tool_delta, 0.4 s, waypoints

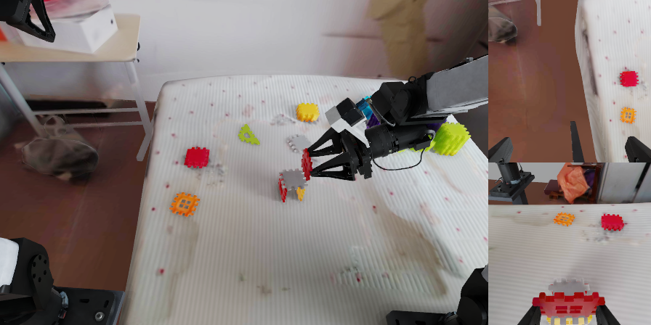R 147 401 363, -91 40 -9, -10 1 100, 47. L -308 180 391, 5 88 47, 100 -1 -8, 94. Camera 501, 3 75 67, 100 -3 0

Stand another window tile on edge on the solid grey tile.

R514502500500506498456 L500500500500500500501
